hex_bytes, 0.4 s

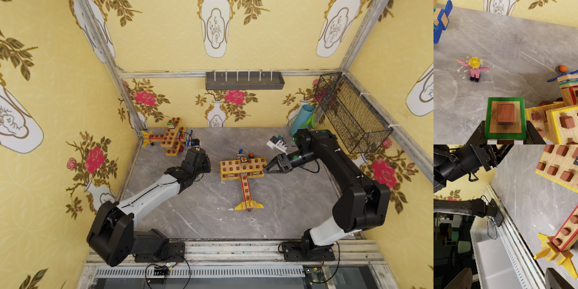R 192 612 380, -87 47 -14, 37 82 44, 63. L -70 690 487, 22 61 76, 97 -23 -9, 31. Camera 882, -1 76 65, 100 2 0

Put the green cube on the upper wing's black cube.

7DF83E8EA8AA75F5D646F795A616D14A972F8A6FFF
